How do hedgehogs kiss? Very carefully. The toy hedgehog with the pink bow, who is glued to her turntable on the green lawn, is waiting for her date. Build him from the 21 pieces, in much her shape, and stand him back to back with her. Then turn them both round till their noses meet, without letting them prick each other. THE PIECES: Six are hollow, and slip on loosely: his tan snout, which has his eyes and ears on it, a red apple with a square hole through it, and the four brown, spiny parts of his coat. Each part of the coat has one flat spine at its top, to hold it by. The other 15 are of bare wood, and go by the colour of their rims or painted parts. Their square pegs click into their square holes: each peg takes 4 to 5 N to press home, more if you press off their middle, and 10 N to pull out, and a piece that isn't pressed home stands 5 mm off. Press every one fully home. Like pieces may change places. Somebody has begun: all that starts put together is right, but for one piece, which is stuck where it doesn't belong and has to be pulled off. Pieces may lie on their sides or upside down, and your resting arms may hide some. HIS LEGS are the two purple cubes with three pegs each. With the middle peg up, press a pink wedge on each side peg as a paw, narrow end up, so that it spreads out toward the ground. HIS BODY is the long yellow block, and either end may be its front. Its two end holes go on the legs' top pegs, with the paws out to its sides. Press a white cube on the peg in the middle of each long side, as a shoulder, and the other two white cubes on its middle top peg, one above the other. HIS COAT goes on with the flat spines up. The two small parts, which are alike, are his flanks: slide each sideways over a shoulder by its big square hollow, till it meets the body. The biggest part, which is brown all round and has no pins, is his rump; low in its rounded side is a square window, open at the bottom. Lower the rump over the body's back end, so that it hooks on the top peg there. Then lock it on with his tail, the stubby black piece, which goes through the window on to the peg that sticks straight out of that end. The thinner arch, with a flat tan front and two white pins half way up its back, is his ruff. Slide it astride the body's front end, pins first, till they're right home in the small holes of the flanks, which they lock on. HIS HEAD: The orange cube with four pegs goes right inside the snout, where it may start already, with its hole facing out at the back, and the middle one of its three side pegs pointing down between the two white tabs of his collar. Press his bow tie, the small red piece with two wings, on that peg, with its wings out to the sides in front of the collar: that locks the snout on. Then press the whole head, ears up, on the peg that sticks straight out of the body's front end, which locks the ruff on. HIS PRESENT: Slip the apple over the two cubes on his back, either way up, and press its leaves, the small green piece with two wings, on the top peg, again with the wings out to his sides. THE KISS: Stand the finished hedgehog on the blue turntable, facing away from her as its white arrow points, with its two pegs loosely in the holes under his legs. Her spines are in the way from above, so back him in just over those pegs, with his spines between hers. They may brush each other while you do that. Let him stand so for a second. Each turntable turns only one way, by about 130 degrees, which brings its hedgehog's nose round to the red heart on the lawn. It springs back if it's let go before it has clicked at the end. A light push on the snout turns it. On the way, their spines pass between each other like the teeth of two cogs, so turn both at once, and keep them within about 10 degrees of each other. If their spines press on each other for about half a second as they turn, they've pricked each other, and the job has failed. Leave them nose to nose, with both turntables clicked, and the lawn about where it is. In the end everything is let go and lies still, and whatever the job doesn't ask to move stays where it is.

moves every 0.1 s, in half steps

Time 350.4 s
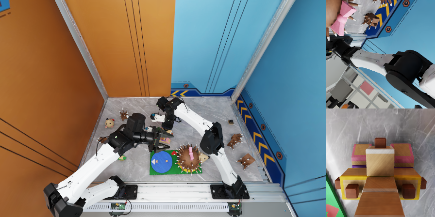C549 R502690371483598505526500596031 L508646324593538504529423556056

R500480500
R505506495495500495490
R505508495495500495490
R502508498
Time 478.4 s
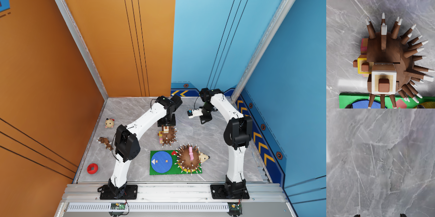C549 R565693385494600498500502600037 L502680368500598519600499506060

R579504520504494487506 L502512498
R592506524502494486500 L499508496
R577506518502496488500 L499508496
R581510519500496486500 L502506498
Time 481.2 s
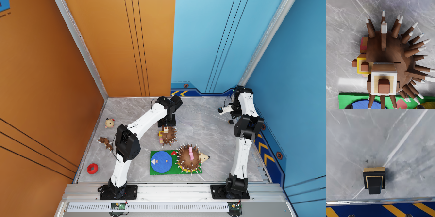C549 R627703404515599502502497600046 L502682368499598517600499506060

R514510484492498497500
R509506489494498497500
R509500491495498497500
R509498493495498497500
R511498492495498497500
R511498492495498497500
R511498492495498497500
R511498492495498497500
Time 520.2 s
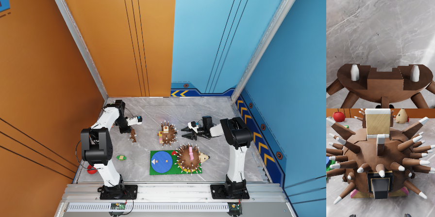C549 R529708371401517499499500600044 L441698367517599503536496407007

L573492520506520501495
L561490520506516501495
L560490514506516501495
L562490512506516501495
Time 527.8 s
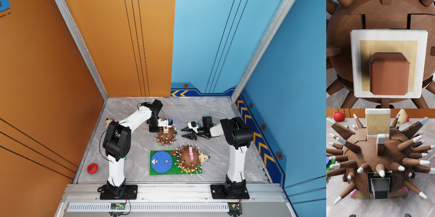C549 R529708371401517499499500600044 L488700369517599501506500400007

L512500502
L506500501
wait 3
L506500499
L510500501
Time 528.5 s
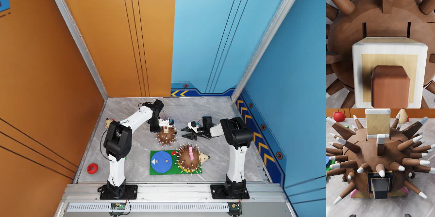C549 R529708371401517499499500600044 L489700369517599501507500400007

L510498501
L506498499
L504500499
L504500499
L504500499
L504500499
L504500499
L504500499
L504500499
L504500499
L504500499
L504500499
hold
L504500499502500498525
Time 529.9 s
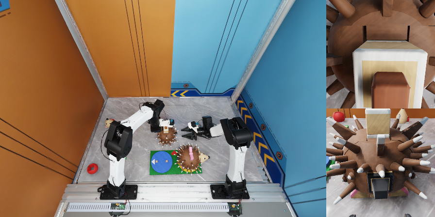C549 R529708371401517499499500600044 L489700369516599501507500400009

L504500499500500498525
L502500500500502500518
L496500499
L496500499
L496500499
L484462500500500500500
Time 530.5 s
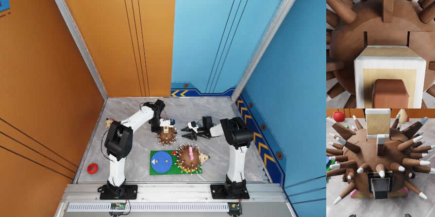C549 R529708371401517499499500600044 L490699369517599502507501400030

L472426504
L454406502504488497500
L437406496503476495500
L408436490501466496500
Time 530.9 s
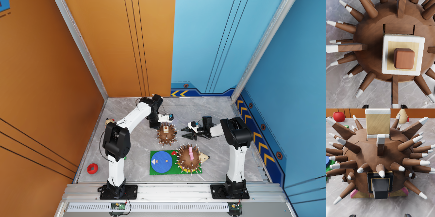C549 R529708371401517499499500600044 L488691372518598505510503401030

L398452496505458493500
L417472495505466493500
L419492499505464493508
L422500506507462491508
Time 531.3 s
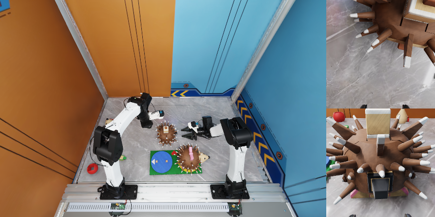C549 R529708371401517499499500600044 L474687372518598510531504405036

L434498507507468493505
L427492512511464490508
L425490514513462490507
L437492509511468492500
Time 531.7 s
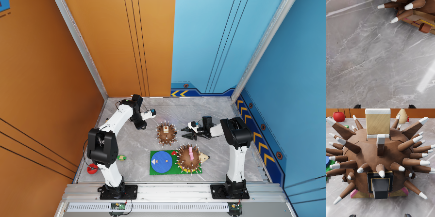C549 R529708371401517499499500600044 L462689373518597514548504412045

L429490514513464492508
L425490514515464492508
L433490509513468492500
L421488513515464492507
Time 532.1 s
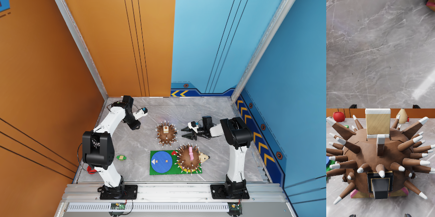C549 R529708371401517499499500600044 L452691375517596521563505422054

L421490515515462492507
L433490509513468492500
L427490512515466492508
L423490512515464492508
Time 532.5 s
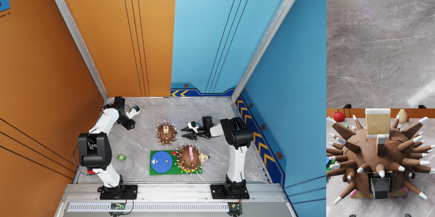C549 R529708371401517499499500600044 L441692377516595527576506435065

L433488509515468492500
L425488512515464492507
L423488512515464492507
L433486511515468494500
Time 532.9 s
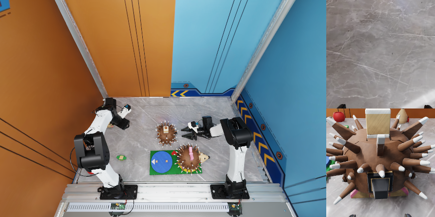C549 R529708371401517499499500600044 L431693379514594532585505448073

L425490510515466494508
L423494510515464494508
L431494509513468494500
L423496510513464494508
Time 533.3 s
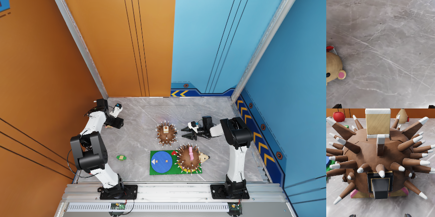C549 R529708371401517499499500600044 L418692381509591540594506466083

L421502513511462492507
L431506511509468493500
L423512512509464493500
L422510517511464494500
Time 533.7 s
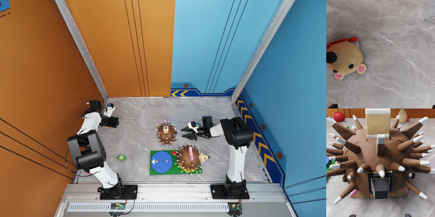C549 R529708371401517499499500600044 L408694383505590544599503483088

L428504518511468494500
L432508519512468496500
L443508524512470496500
L447506525514472498500
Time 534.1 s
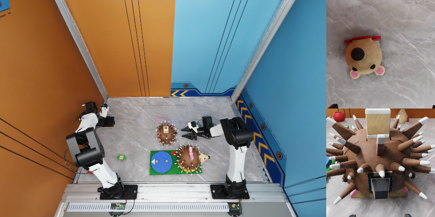C549 R529708371401517499499500600044 L401697384501589545600500497088

L449504523512474498500
L456498518510480501500
L466502515508486503500
L474502516509490505500
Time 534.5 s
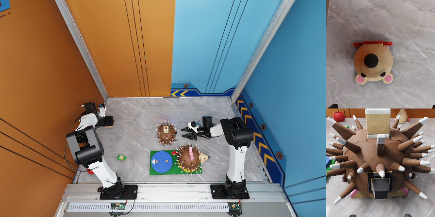C549 R529708371401517499499500600044 L397699387500588547600498505088

L476504515507492505500
L478508513505492505500
L479512511503494504500
L481512511503494506500
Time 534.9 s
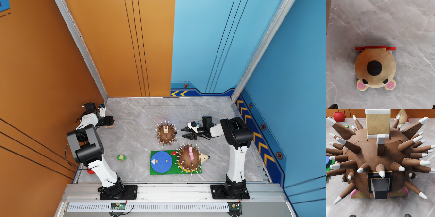C549 R529708371401517499499500600044 L396701389499587549600497508088

L481504509505494505500
L481498507505496505500
L482496504505496505500
L482498502503496506500
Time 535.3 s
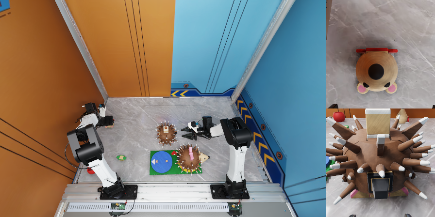C549 R529708371401517499499500600044 L396702390498587549600497509088

L482498500503496506500
L484498500503496506500
L484498500503496506500
L484498500503496506500
L484498498501496506500
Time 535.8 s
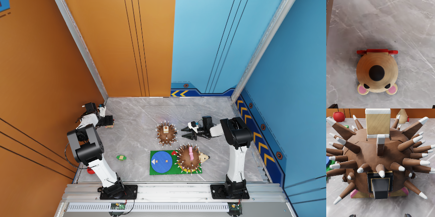C549 R529708371401517499499500600044 L396702390498587550600497509088

L484498498501498506500
L486500498
L488500498
L488498498
L490498499
L490500497
L490500497
L488498498
L488498498
L488500498
L488500498
L488498498
L488524514
L488546528
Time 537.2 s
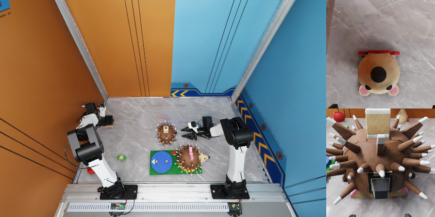C549 R529708371401517499499500600044 L395704391498587550600498509088

L486552530
L488546532
L486524532505498507500
L482514535507498507500
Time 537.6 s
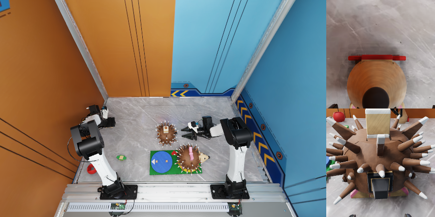C549 R529708371401517499499500600044 L395713394498588547600497509088

L482512531507498507500
L483510526507496505500
L487510520505498505500
L487508520505498505500
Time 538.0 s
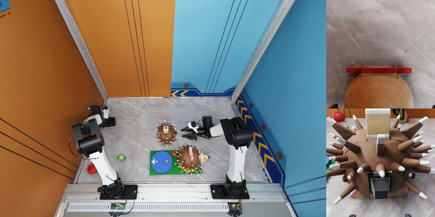C549 R529708371401517499499500600044 L394717396498588548600498509088

L487506520505498505500
L488506518505498505500
L488506518503498506500
L488500514503498506500
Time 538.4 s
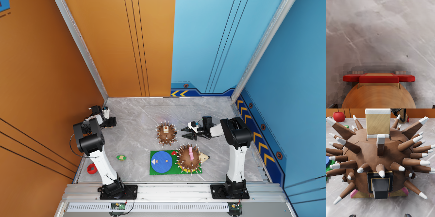C549 R529708371401517499499500600044 L394719398497587548600498509088

L487498512503498506500
L489494508
L489494508
L489494506
L489494506
L489494506
L489494506
L489494506
L489494506
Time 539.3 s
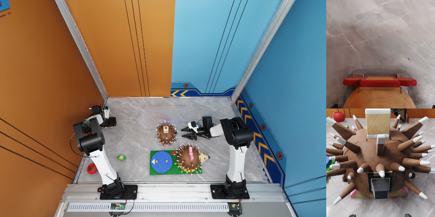C549 R529708371401517499499500600044 L394719399496587549600499510088

L491496505
L492496503
L494498501
hold
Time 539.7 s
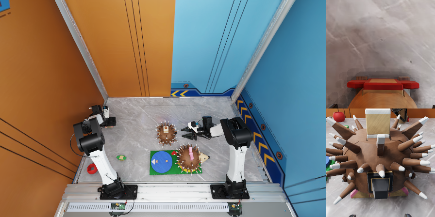C549 R529708371401517499499500600044 L393718399495587549599500510088

hold
hold
L498500500500500500460
L498500500500500500460
L500500500500500500460
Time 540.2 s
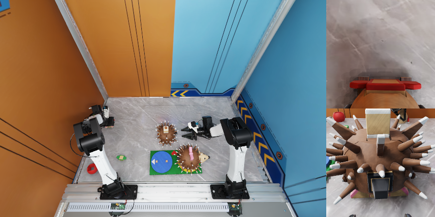C549 R529708371401517499499500600044 L393718399495587549599500510061

L500500500500500500460
L500500500500500500460
L500500500500500500460
L503466495
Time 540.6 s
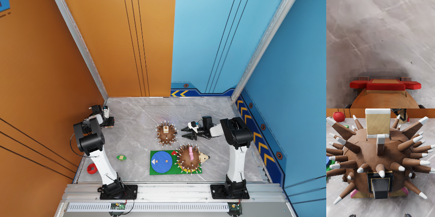C549 R529708371401517499499500600044 L393718399495587549599500510061

L507432491498498498490
L505410489498482498490
L503394490500466498490
L508392485504454499490
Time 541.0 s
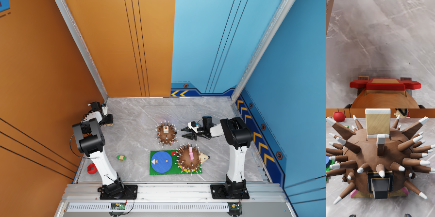C549 R529708371401517499499500600044 L393710399491588547598500519061

L513402476504448499490
L520428457502444500490
L523448444502440500490
L527468428500438500490
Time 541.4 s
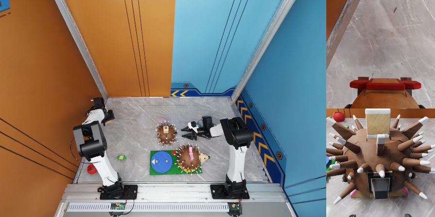C549 R529708371401517499499500600044 L397700397480587546591499542061

L529484417498438498490
L527488416498438498490
L525486416500436500490
L525486414500436502490
